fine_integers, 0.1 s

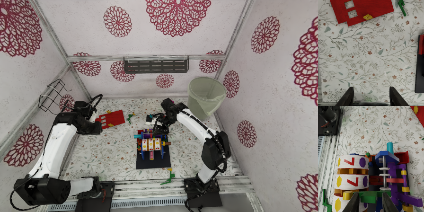R 262 -39 208, -13 64 -76, 99 3 -15, 33. L 267 301 233, 31 -1 -95, -1 -100 1, 48. Camera -116 -46 884, 65 -3 -76, -4 -100 0
26227,-3875,20777,-17876,-17395,-5017,3300,26690,30129,23282,30915,-84,4939,4763

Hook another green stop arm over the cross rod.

26294,-3895,20888,-17950,-17316,-5063,3350,26689,30129,23268,30915,-84,4934,4796
